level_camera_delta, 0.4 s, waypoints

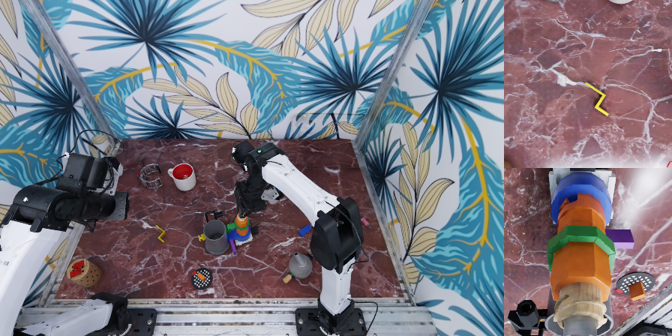R -22 706 383, -31 94 -15, 37 -2 -93, 23. L -335 595 340, 0 87 50, 100 0 0, 23. Camera 883, 1 78 62, 100 -1 0

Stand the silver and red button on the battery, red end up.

R509460505501500503501 L500500500500500500501
